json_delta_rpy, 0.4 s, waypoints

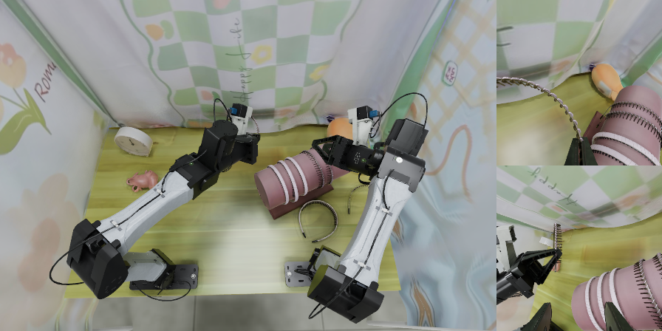R 257 -213 328, 62 62 -47, 17 -70 -70, 47. L 328 -55 264, 66 -59 -46, -48 -81 34, 4. Camera -111 -38 954, 46 1 -89, -2 -100 -2

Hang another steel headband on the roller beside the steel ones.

{"right": {"grip": 0.52}, "left": {"position": {"x": -89.0, "y": -50.9, "z": 47.5}, "rotation": {"roll": -7.1, "pitch": -14.9, "yaw": -22.7}, "grip": 0.00}}
